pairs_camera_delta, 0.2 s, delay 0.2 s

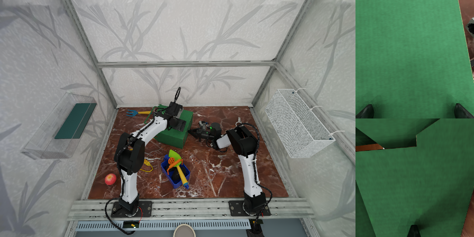R 81 90 1009, -94 -17 31, 10 70 71, 0. L -4 36 944, 24 13 96, 91 32 -28, 84. Camera 882, -1 -65 -76

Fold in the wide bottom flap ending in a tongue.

R: position x=-9 y=-8 z=-5 rotation rx=+2.2 ry=+0.3 rz=+1.5 | L: position x=+3 y=+1 z=+6 rotation rx=-0.1 ry=+0.3 rz=+0.0 grip=+1
